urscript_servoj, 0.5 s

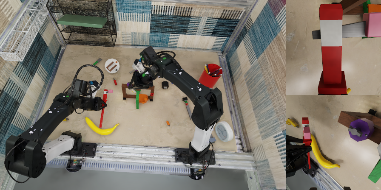R joints 39 104 97 -58 -32 28, 276 33 209, -7 63 -77, 28 -73 -62, 27. L joints -12 56 35 -41 26 -14, 210 185 116, 32 -52 -79, -17 -85 49, 14. Camera -184 -28 946, 49 1 -87, 6 -100 2
servoj([0.6787, 1.8139, 1.6901, -1.0146, -0.5530, 0.4889]) # right
rq_move(178) # right
servoj([-0.2131, 0.9720, 0.6190, -0.7107, 0.4611, -0.2415]) # left
rq_move(216) # left

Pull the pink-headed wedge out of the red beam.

servoj([0.7279, 1.9770, 1.8480, -1.0005, -0.6883, 0.4453]) # right
rq_move(179) # right
servoj([-0.2429, 0.9380, 0.5967, -0.6321, 0.5060, -0.2433]) # left
rq_move(255) # left
